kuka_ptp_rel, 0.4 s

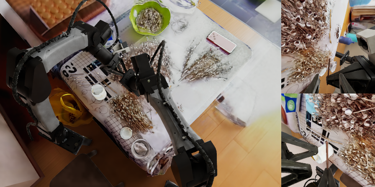R joints 47 123 107 -41 -23 62, 320 131 141, 5 63 -78, -12 -77 -63, 1. L joints -4 112 90 -69 51 0, 355 153 152, -7 -78 -62, -4 -62 78, 34. Camera 95 -54 786, 31 15 -94, 43 -90 0

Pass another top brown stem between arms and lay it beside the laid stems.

R: PTP_REL {A1 -0.03, A2 -0.09, A3 -0.07, A4 -0.01, A5 0.23, A6 0.11}
R: GRIP(0.0)
L: GRIP(34.4)
